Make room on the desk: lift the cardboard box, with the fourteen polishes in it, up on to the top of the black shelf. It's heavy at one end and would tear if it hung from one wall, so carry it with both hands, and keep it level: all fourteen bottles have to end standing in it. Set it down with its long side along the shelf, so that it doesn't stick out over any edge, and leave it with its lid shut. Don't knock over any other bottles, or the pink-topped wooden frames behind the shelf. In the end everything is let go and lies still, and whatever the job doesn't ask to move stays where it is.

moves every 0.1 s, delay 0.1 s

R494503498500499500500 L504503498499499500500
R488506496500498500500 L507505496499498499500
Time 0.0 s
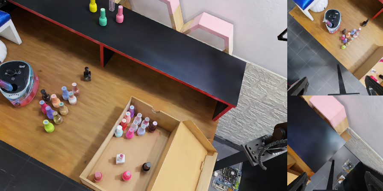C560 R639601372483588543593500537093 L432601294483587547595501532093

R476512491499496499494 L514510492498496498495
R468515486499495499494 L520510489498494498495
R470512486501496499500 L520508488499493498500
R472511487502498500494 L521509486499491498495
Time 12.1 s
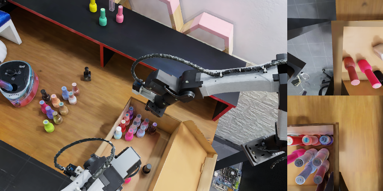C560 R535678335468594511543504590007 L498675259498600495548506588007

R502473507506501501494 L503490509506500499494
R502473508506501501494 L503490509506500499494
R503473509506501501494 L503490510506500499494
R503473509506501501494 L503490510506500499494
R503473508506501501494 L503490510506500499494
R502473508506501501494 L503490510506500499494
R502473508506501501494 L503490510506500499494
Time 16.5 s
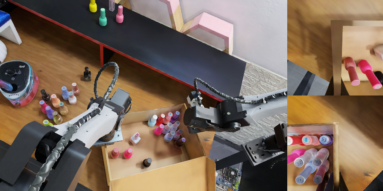C560 R577680322489594533596501527007 L495679300495600502597504522007

R507507501502501498494 L505519494497500496495
R507507501502501498494 L505519494496500496494
R507507501502501498494 L505519494496500496494
R507507501502501498494 L505518494496500496494
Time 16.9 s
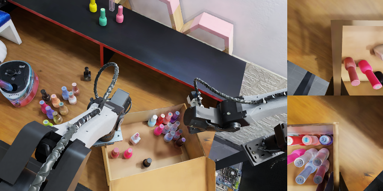C560 R577680322489594534596502527007 L495680300495600502597504522007

R507506501502501498494 L505518493496500496494
R507506500502501497494 L505517493496500496495
R507505500502501497494 L505517493496500496494
R507505500501501497494 L505517493496500496494
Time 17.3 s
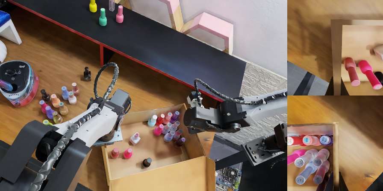C560 R577680322489593534596502527007 L495680300495600502597504522007

R507505500501501497494 L505517493496500496494
R507505500501501497494 L505517493496500496494
R507505500 L506516493496500496494
R507506500500501497494 L505513493497499497494
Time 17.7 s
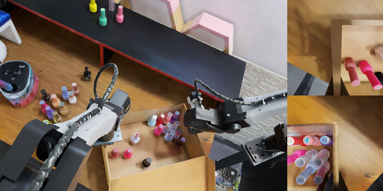C560 R577680322489593536596502526007 L495681301496600502598504522007

R507506500 L504510493497499497494
R507505500 L504509493497499497494
R507505500 L502503497498499499518
R507505500 L501497500500500500518
R507505500 L500497498503500501517
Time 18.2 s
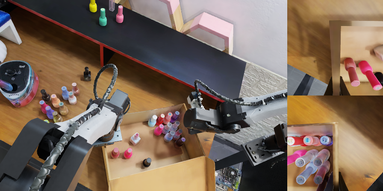C560 R577680322489593536596502526007 L495682301496600503598503522009

R507506500 L498496492504500502500
R507505500 L497496486510500504509
R507505500 L497494482516500506508
R507505500 L497492482521500506511
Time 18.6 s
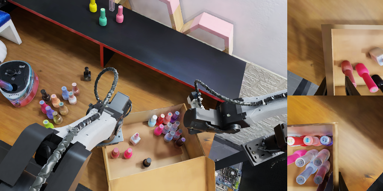C560 R577680322489593536596502526007 L497682302498599510598500522029

R507505500 L497492487524499506507
R507505500 L496493491526497507509
R507505500 L496494493527496507506
R507505500 L496495495527496507500
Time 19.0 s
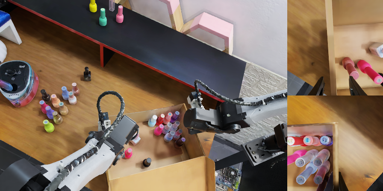C560 R577680322489593536596502526007 L498681295493594533598501519043

R507505500 L494494497526496506500
R507505500 L493494500521495505500
R507505500 L493493500520495505500
R507505500 L493494499521496505500
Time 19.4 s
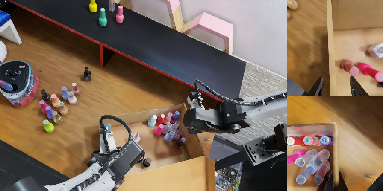C560 R577680322489593536596502526007 L499681293488584553598501519045

R507505500 L492496497518497506500
R507505500 L491496497516496506500
R507505500 L491495499515496505500
R507505500 L490498498510496505460
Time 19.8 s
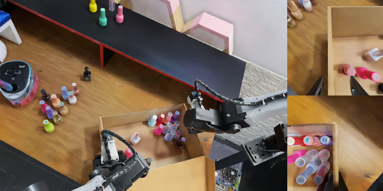C560 R577680322489593536596502526007 L500679292487573567598500520045

R507505500 L487501497506497506460
R507505500 L488501499503497505475
R506505500 L498499499501501503494
R506505500 L499499499501501503494
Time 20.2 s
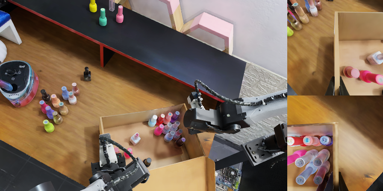C560 R577680322489593536597501526007 L497679292482569570597501524007

R506505500 L498499499501501503494
R506505500 L498499500501501503494
R506505500 L498499499
R506505500
R506505500 L498499499
R506505500
R506505500 L498499500
R506505500 L498499500
R506505500
R506505500
R506505500 L498499500
R506505500
R506505500
R503495500500500499494 L500493500501500501494
R500485499 L501487500500500500494
R500472500 L501475500
R501460500 L501463501
R501451502 L501457503
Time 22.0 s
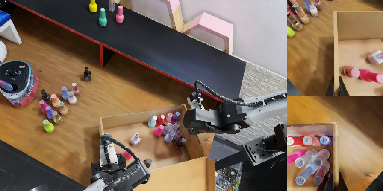C560 R577679321489593535597501526007 L497677290482570569597504522007

R502447503 L503456505503499498495
R503457504 L504467506503499497495
R502468504 L503477505503499498495
R501475504 L503483506503499498495
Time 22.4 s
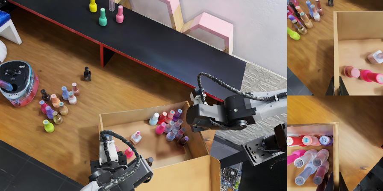C560 R577671321491593534597500526007 L497669290482571568597504522007

R501477504 L503485506503499498495
R501477504 L503485506503499498495
R501477504 L503485506503499498495
R501477504 L503485506503499498495
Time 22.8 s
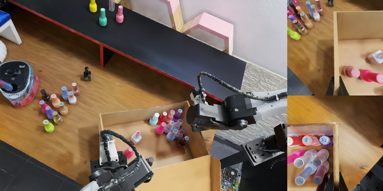C560 R577671321491593534597500526007 L497669290482571568597504522007

R501477504 L503485506503499498495
R500479504502500502494 L502486506503498498495
R497483503502499503494 L500487505503498499495
R494489502501499504494 L497489504503498500495
